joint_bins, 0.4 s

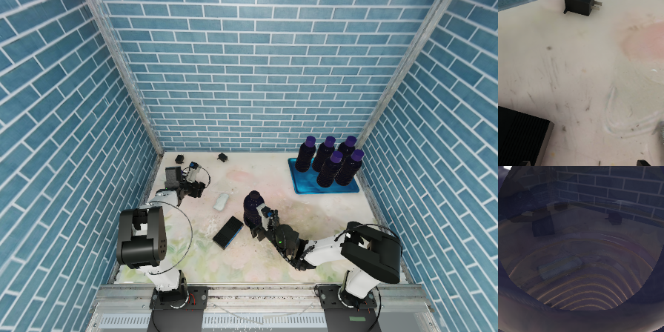R joints 61 97 28 58 24 3, 265 29 131, 79 59 -17, 60 -80 1, 74. L joints 7 96 54 -3 20 20, 441 295 96, 70 -27 -66, -37 -93 -1, 68. Camera -115 70 882, 65 -2 -76, -1 -100 2

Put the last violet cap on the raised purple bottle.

128 128 128 128 128 128 94 156 156 173 93 146 157 185
